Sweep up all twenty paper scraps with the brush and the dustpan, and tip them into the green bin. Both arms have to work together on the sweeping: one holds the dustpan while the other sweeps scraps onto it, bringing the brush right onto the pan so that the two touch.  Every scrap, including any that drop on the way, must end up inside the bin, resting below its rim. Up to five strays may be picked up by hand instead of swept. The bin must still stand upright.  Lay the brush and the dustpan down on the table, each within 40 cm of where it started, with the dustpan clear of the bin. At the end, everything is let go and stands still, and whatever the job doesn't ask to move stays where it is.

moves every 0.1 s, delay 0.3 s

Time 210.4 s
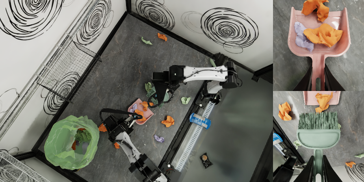C579 R545765309499600499431500572022 L491800259533589533569501428025

R499498500 L504498495
R499498500 L504498495
R499498500 L504498495
R499498500 L504498496
R499498500 L504498496
R499498500 L504498496
R499498500 L504498496
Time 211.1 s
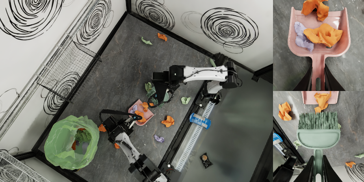C579 R545765309499600499431500572022 L491801257534588532569499428025

R500498500 L504497497
L503497497
L503497497
L503497497
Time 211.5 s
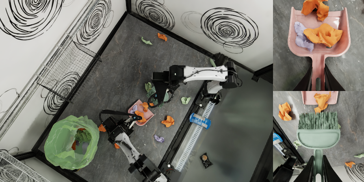C579 R545765309499600499431500572022 L491801257535588532569499428025

L503497497
L503497497
L503497497
L503497498
L501497500
L500497500
L500497501
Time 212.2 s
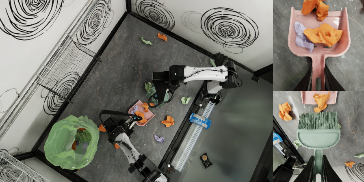C579 R545765309499600499430500572022 L492801256535588532569498428025

L500497501
L500497501
L500497501
L500497501
L500497501
L499497502
L499497502
L498498502
L498498503
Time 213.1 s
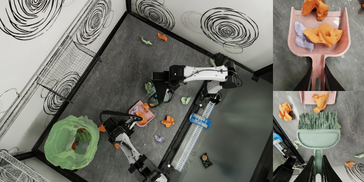C579 R545765309499600499430500572022 L493801256536588531569498427025

L498498503
R507503508501500501490 L498496505500499505490
R515507516502500502490 L499495508499499508490
R517516518503500501490 L499494508499499508490
R515523518505500499490 L499496508499499506490
R504532509505499497490 L498498507500499503490
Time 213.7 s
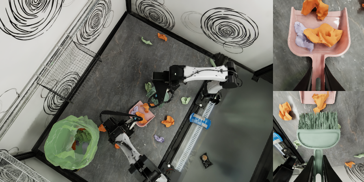C579 R546765309499600499430500572022 L493801255535589530569497428025

R499540504505499495490 L497499506
R493538499505500495490 L497499506
R490536496505500496490 L497499506
R483523491505501499490 L497499506
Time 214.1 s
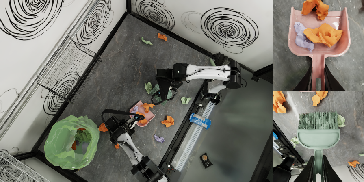C579 R551771313501600501431500573022 L493799255532591529570498428025

R479512487504501501490 L497499506
R477506483503502500490 L497499505
R474502482503503501490 L496499505
R476501481503503500490 L496500504
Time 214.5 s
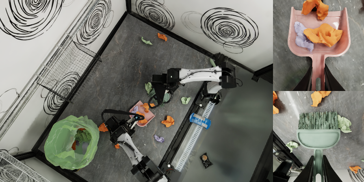C579 R547779310504600503430501571022 L493799255531591528570498428025

R479501481502503499490 L496500504
R480502482502503499490 L497500504
R482504483502503498490 L497500504
R484507483502503498490 L497500504
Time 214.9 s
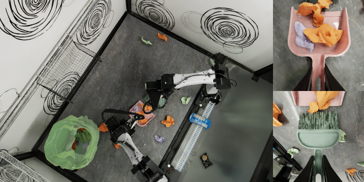C579 R539779303502600503429499570022 L493799256531591528570498429025

R484509483503503498490 L497500504
R495496495502502500490 L497499504
R503483507502502503490 L497499504502500501490
R516475519502502502490 L498499504503501500490
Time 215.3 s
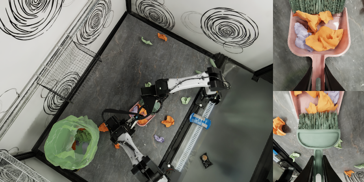C579 R532779297502600503429499571022 L493799256531591528570498429025

R524469524502501501490 L498499503504501499490
R530471528 L498499503504501498490
R533479526503499497490 L499499502504501498490
R529489520503499496490 L501499502503501497490
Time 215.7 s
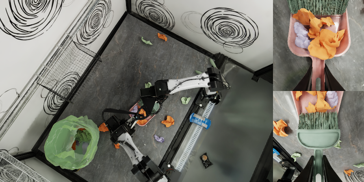C579 R532775297500600503430498572022 L493799256530591529570499429025

R526493517503498496490 L501499501503501497490
R522495516503498496490 L501500501503501497490
R520495515502499497490 L502500501503501497490
R518496514502499497490 L501500501503501497490
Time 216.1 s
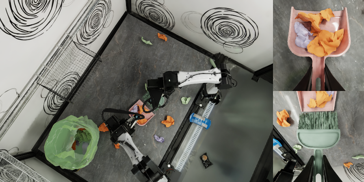C579 R539767304499600503431497572022 L493799257530591530570500429025

R517497512502499497490 L501500500503501496490
R515499510503499497490 L502500500503501496490
R510502505502499497490 L502501498502501496490
R505504502501499497490 L502503496501501496490
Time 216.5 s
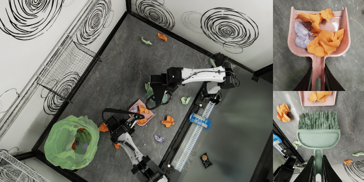C579 R543764308500600503431498572022 L492799257530591530570501429025

R501506499500499498490 L502504495500501496490
R500506499 L502505494499501496490
R500506500 L503505494499501496490
R501506501 L503505494499501496490
